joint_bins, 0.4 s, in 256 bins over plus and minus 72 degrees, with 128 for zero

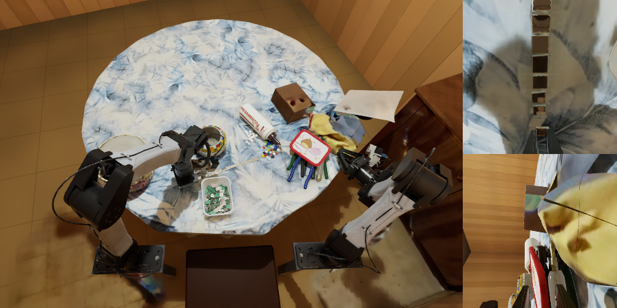R joints -44 120 28 70 -74 61, 339 -407 51, 84 53 -11, -3 -16 -99, 25. L joints -34 103 63 -52 0 36, 250 143 22, -2 2 -100, -94 -35 1, 9. Camera -88 17 867, 46 -3 -89, -2 -100 2

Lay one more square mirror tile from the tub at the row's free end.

128 128 128 129 128 129 65 128 128 128 128 128 128 16
